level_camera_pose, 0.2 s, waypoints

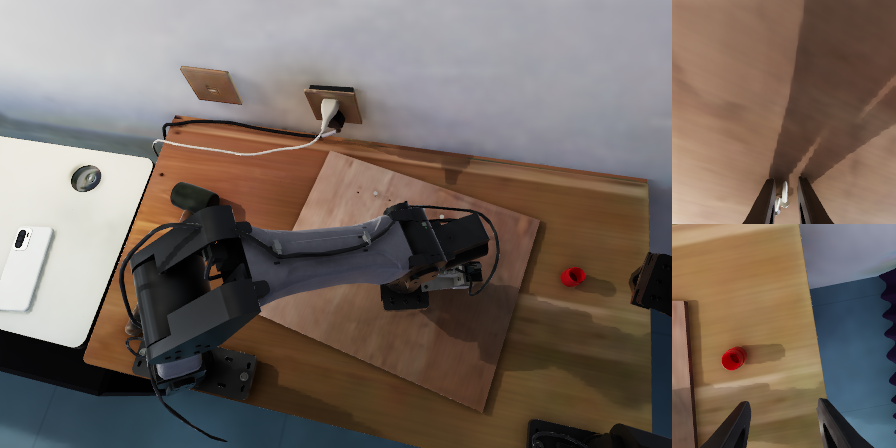R 374 613 114, 12 95 30, 93 0 -37, 51. L 36 717 139, -1 100 0, 5 0 -100, 18. Camera 738, -9 94 33, 100 10 0
R594653279512595530593500463051 L509679285499600500505500400018

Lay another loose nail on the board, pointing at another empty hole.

R594653279512595530593500463052 L510680285499600499506499400018
